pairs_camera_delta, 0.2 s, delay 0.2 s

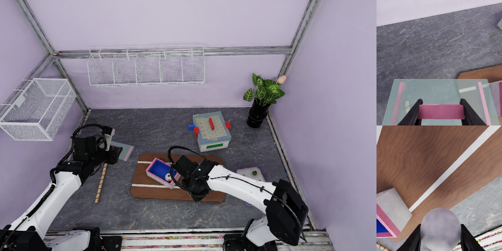R 20 274 808, -12 51 85, 62 71 -34, 47. L -320 100 845, 19 -17 97, 97 20 -16, 46. Camera 881, -1 -64 -77

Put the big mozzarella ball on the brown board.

R: position x=-9 y=-1 z=+23 rotation rx=+3.0 ry=-0.8 rz=+3.1 grip=-44 | L: position x=+0 y=+0 z=+0 grip=-45
